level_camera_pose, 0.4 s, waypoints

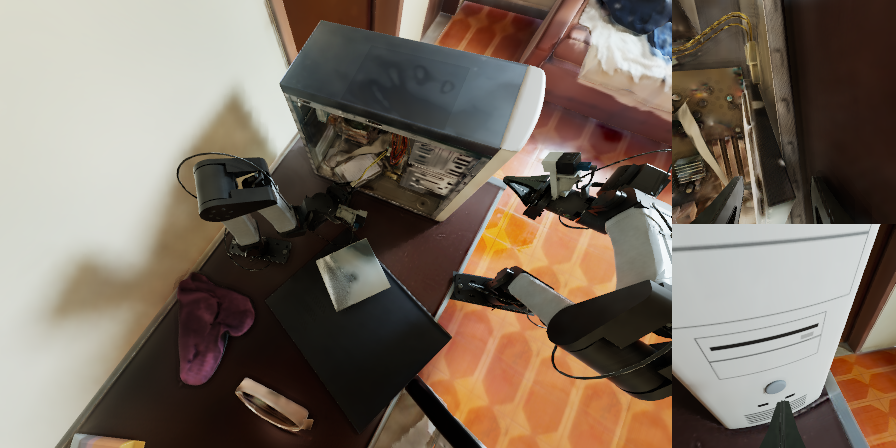R 352 531 259, -69 30 66, 70 1 72, 0. L -28 682 327, 62 37 69, -27 93 -26, 48. Camera 713, -11 95 30, 99 11 0
R588633315431530566570501572000 L493671332562537569473593474048

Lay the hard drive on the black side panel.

L494670334562536570474593474000
